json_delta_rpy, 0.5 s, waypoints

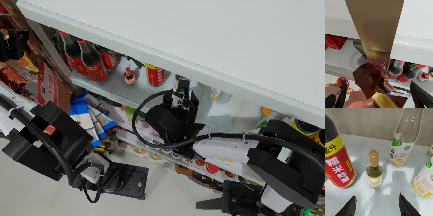R 286 56 461, 93 -1 -37, -1 -100 1, 59. L 277 500 684, 84 0 -54, -2 -100 -3, 92. Camera -56 65 1176, 37 6 -93, 15 -99 0

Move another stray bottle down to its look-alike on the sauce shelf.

{"right": {"position": {"x": 35.0, "y": 9.7, "z": 9.5}, "rotation": {"roll": -0.2, "pitch": 1.4, "yaw": 1.5}}}
